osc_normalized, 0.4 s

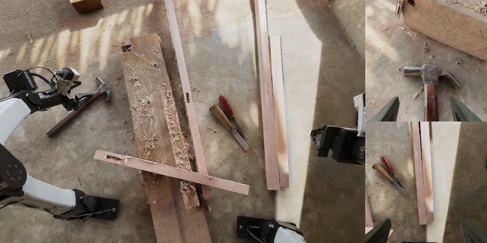R 278 -353 307, 46 1 -89, 1 -100 -1, 92. L 412 407 83, 61 -48 -64, -63 -77 -3, 69. Camera 148 -13 771, 26 5 -96, 12 -99 -1

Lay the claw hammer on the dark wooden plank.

[0.000, 0.000, 0.000, 0.000, 0.000, 0.000, -1.00, 0.019, -0.015, -0.143, 0.003, 0.000, 0.015, -0.49]
